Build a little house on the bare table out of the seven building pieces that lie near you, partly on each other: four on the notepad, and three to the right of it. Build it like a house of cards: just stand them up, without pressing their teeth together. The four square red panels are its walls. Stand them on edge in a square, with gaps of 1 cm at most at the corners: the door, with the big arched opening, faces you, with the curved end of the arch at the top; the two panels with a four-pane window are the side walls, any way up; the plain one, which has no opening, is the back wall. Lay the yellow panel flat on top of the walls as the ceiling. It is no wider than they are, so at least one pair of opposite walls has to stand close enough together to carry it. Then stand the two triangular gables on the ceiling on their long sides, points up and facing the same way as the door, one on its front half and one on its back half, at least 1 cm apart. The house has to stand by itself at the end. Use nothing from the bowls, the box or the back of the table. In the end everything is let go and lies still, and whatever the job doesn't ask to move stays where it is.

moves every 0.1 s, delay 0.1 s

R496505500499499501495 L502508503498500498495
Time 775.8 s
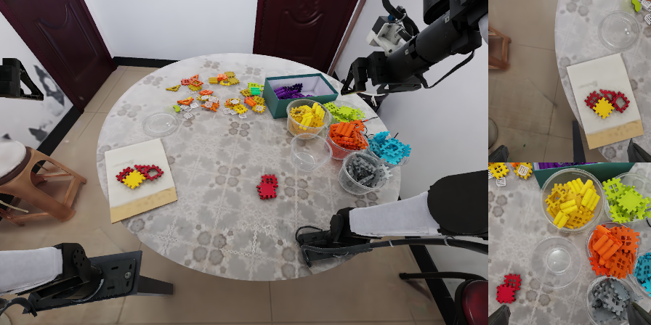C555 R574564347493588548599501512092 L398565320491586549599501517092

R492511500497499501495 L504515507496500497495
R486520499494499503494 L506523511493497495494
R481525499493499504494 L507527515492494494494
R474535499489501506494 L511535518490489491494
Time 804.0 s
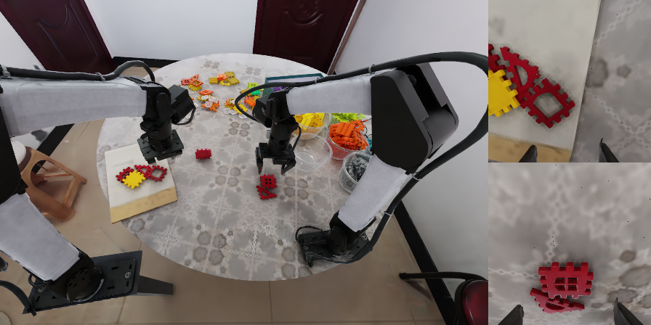C555 R531632330499598481600501501070 L449625330477597513583512555046

L497501500499495497524
L494502497498491495512
L492503494497487492500
L489503494496481489500
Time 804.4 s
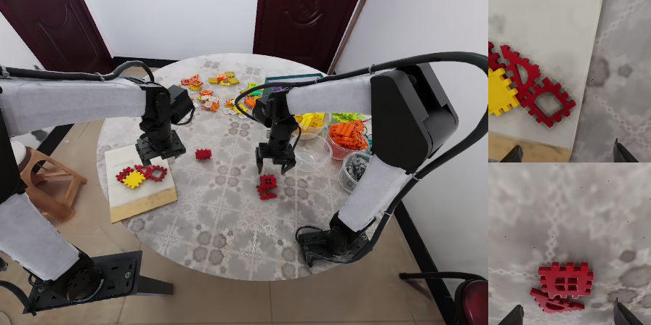C555 R531632330499598481600501501070 L449625329478597511581512557070

L489503495496476486500
L490504496496471483500
L491504496496467481500
L493504497495468481500
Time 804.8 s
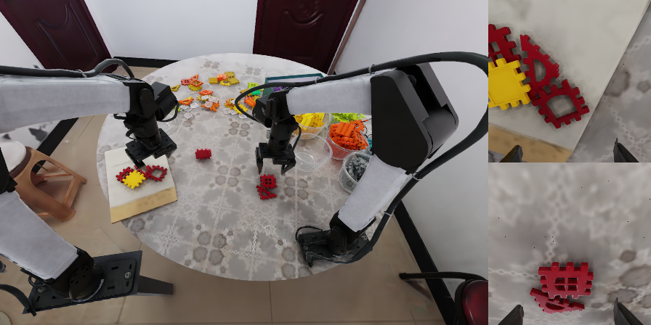C555 R531632330499598481600501501070 L444626329488599505567505574070

L495504496495470481500
L498506497495474483500
L499507497496478485500
L502508499496485489500
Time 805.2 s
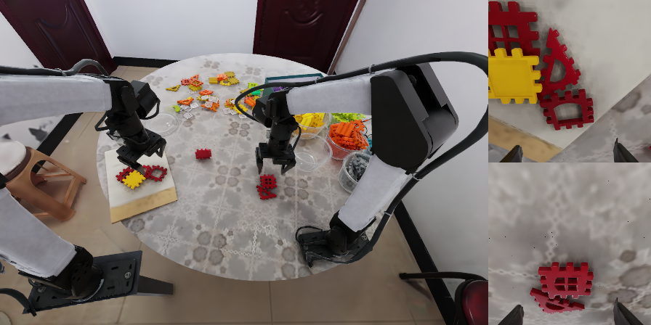C555 R531632330499598481600501501070 L441627329502600500544499590070

L503509500496490493500
L503507501497494495500
L502507499497495497500
L501507498497496497500
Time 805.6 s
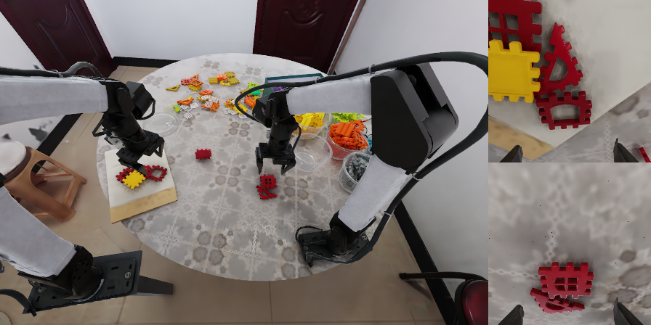C555 R531632330499598481600501501070 L441628330507600500536497593070

L500507498496497498500
L500506498497497498500
L500506499497497498500
L500505499497497498500
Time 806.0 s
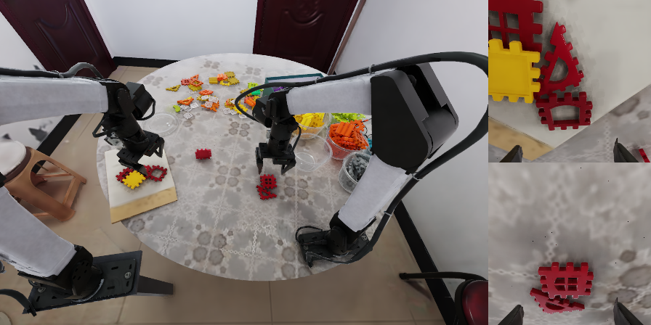C555 R531632330499598481600501501070 L441628330507600500535497594070

L500505499497498498500
L500502499
L500500500
hold
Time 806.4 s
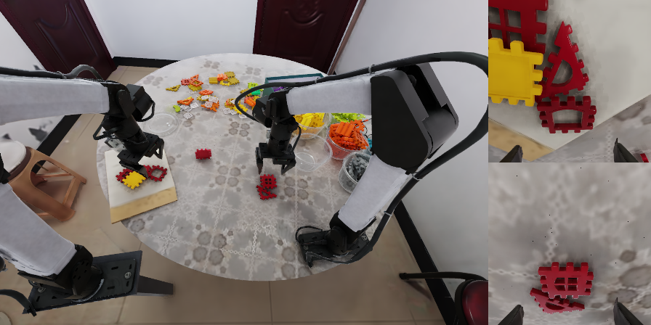C555 R531632330499598481600501501070 L441630329509600498533499594070

hold
L498504501500500502500
L496508502500499504500
L495513501499499504500
L495515500499499504500
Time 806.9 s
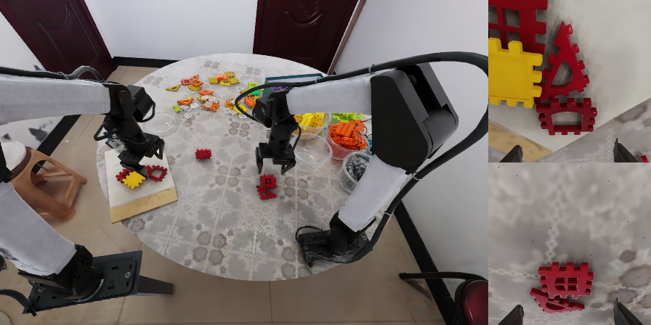C555 R531632330499598481600501501070 L441631330509600497532500595070

L495513498499500503500
L495512497499500503500
L494511498
L494511498
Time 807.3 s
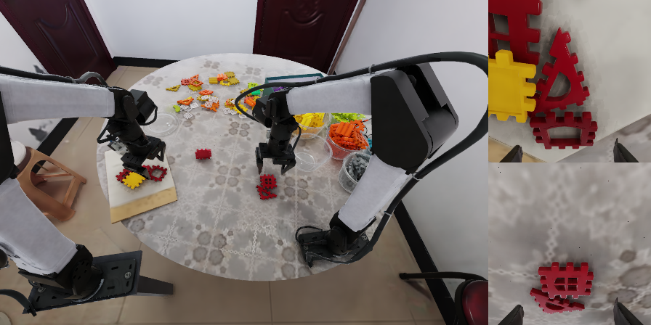C555 R531632330499598481600501501070 L441635330508600497532500595070

L494510498
L495509498
L496508497499501502500
L498506497499501501500
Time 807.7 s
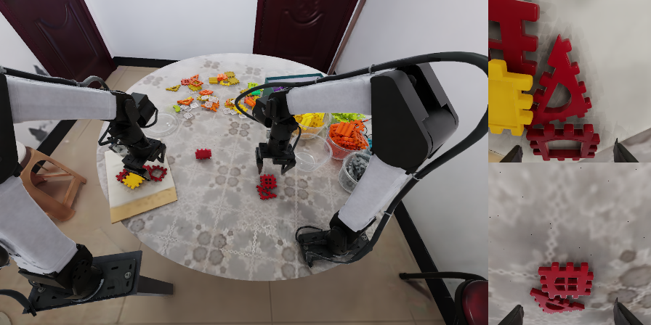C555 R531632330499598481600501501070 L441637330508600497531501595070

L498505497
L498504498
L498503498
L498503498
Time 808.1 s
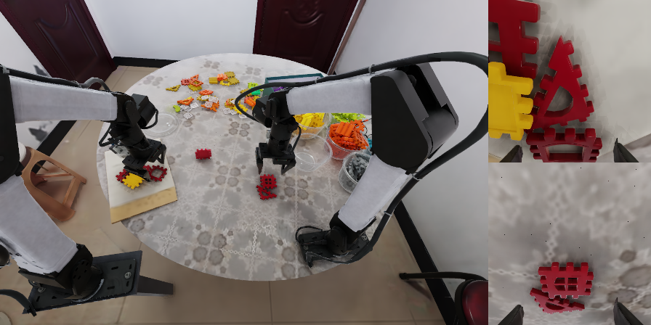C555 R531632330499598481600501501070 L440638330508600496531501595070

L498503498
L498503498
L498502498
L499501499
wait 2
L499501500500500500495
L499500500500500500495
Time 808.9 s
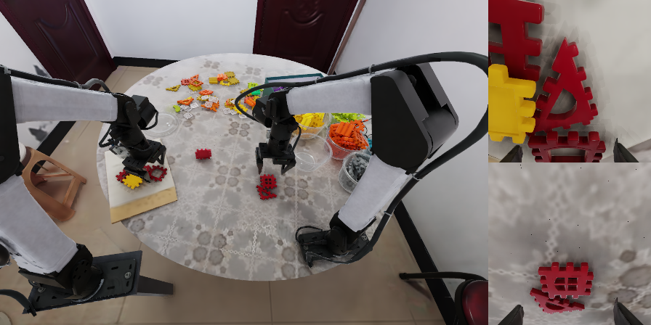C555 R531632330499598481600501501070 L440638330508600496531502595069

L499500500500500500494
L500500500500500500494
L500500500500500500494
L500500500500500500494
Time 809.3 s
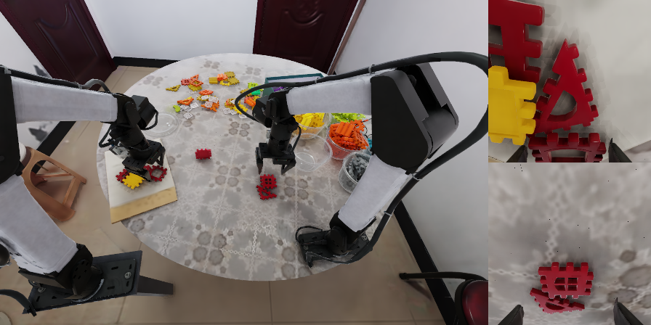C555 R531632330499598481600501501070 L440638330508600496531502595060

L500500500500500500494
L500500500500500500494
L500500500500500500494
L500500500500500500494
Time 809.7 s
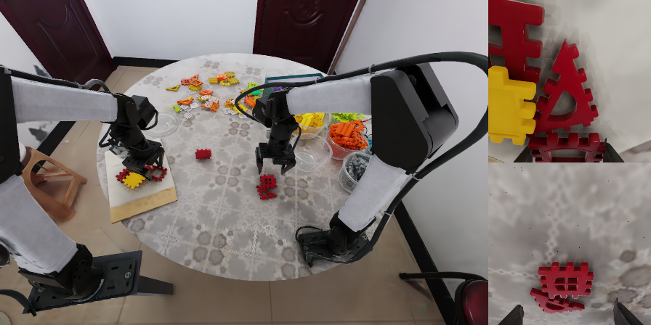C555 R531632330499598481600501501070 L440638330508600496531502595052

L500500500500500500494
L500500500500500500495
L500500500500500500495
L500500500500500500507
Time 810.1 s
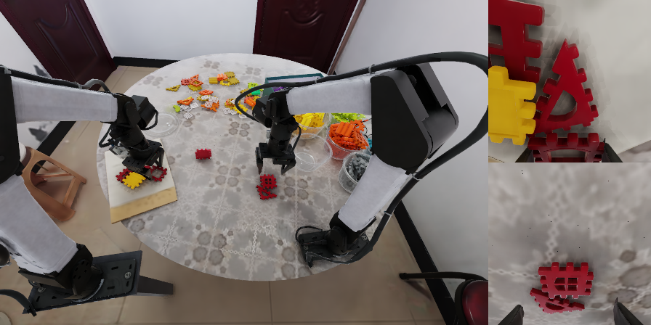C555 R531632330499598481600501501070 L440638330508600496531502595051

hold
L500492502503500500500
L501484505506500499500
L501477507508500499500
L502471509511500498500
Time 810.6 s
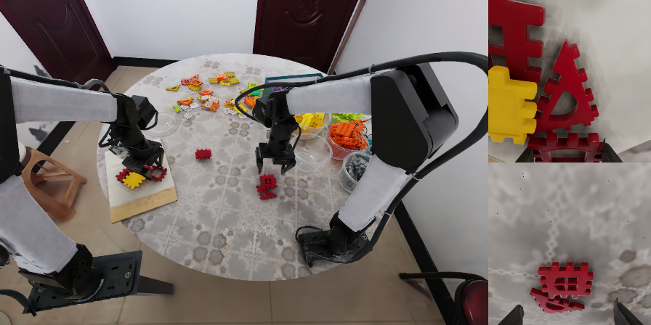C555 R531632330499598481600501501070 L440638330508600497531501595051

L508466507511503500500
L513464504509506502500
L516469496509512507500
L520473491511516511500
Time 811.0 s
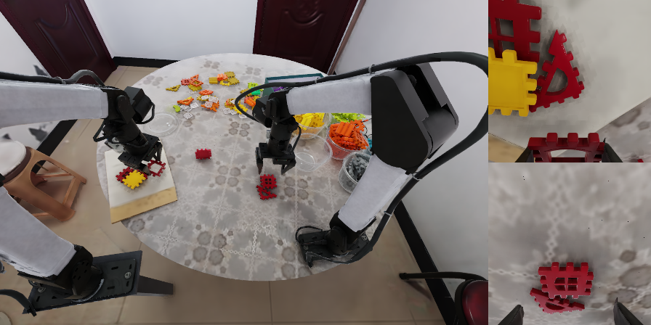C555 R531632330499598481600501501070 L441631330507600503534495594051

L524474495517521516500
L524478496520523520500
L525482499524525523500
L524483502527526524500
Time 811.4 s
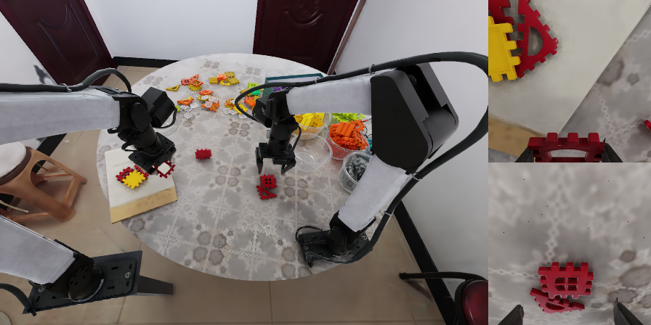C555 R531632330499598481600501501070 L451626327494598518557488581051

L525482504529526524500
L525481506531525524500
L528485506532525525500
L529488505532524527500
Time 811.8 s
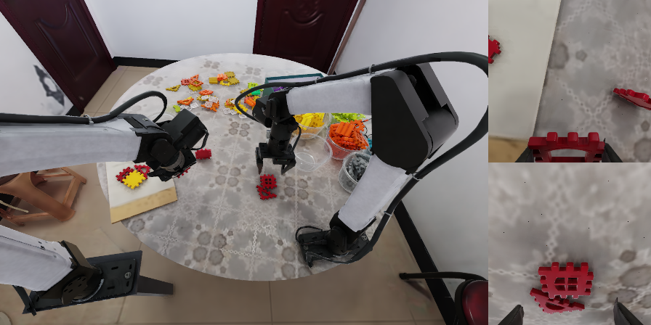C555 R531632330499598481600501501070 L463625327485585550582482555051

L528488503532521526500
L526489501532518525500
L520492499529513524500
L514493498527510522500
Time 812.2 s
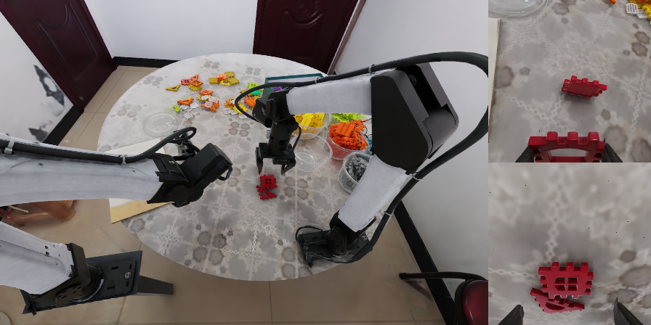C555 R531632330499598481600501501070 L476624329489559580595483526051

L507497499523506520500
L501501498519503519500
L494505502514500518500
L488508506510498515500
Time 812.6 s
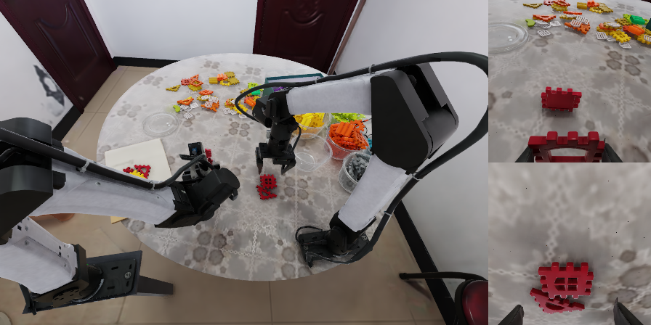C555 R531632330499598481600501501070 L480626330489534594598491515051

L488509507506498512500
L491510506504499510500
L493508506502499508500
L494507504501500506500
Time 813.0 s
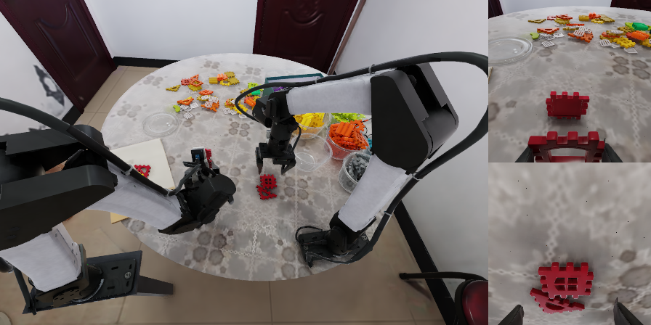C555 R531632330499598481600501501070 L478629332486527595599497515051

L496502502500500504500
L498500501
hold
hold
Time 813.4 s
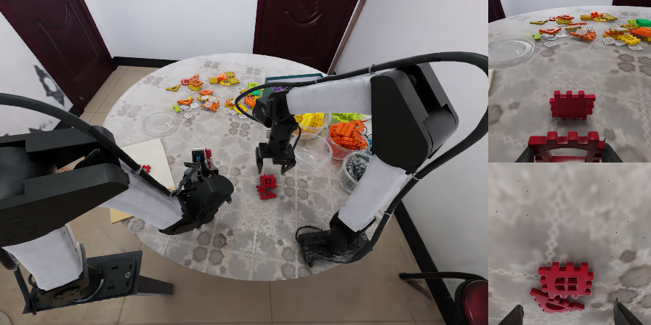C555 R531632330499598481600501501070 L477630333485526595599500515051

R499505501 L505496506502500499500
R498509501 L510493512503500497500
R497514500 L511496514503500497500
R498519496497500498500 L512497515503500497500
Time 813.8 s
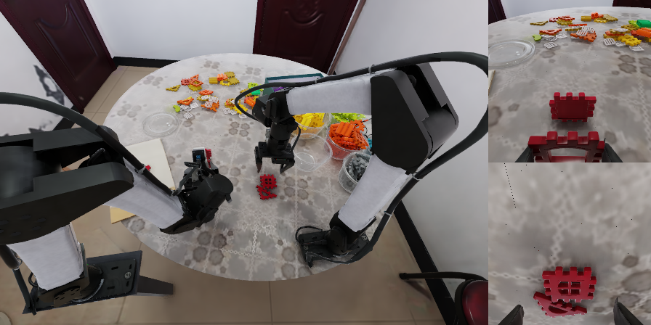C555 R530632331497599483600503501070 L477630335485525596599500516051

R500522494496500498500 L510500513502501498500
R501524493495500497500 L509501512
R502518493496500497500 L510498509
R501515494496500498500 L511497507501502498500
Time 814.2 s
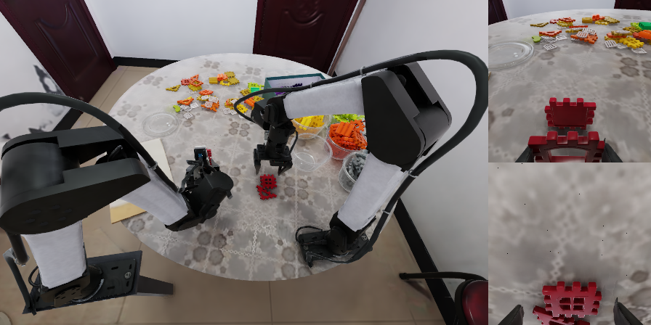C555 R529637332497599483600503501070 L477632338483524596599500517051

R501514494497500498500 L511496506502502497500
R502513494496500498500 L508498504501501497500
R503512494496501497500 L505500502500501499500
R503511495496501498500 L504501501
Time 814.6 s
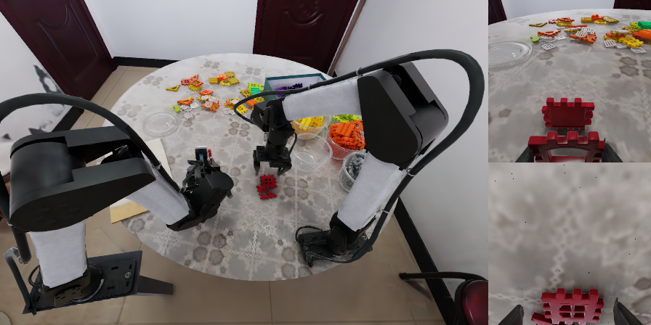C555 R529638332497599484600503501070 L478633338484524596599500517051

R503510495496501498500 L502502500499501500500
R504510495496501498500 L501503499
R503510495496501498500
R503510495496500498500
